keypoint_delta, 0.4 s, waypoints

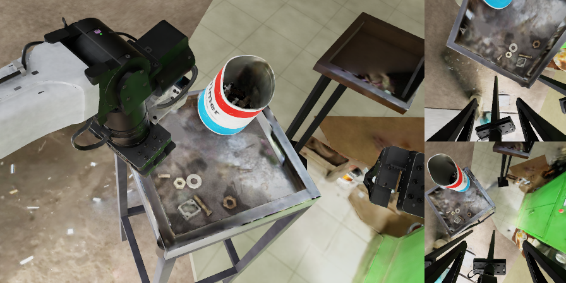R 322 385 204, 10 87 48, 97 2 -23, 95. L -25 519 302, 11 98 18, 79 3 -62, 66. Camera 694, 15 83 54, 98 -18 0

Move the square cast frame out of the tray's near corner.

L581562502469503468500506473
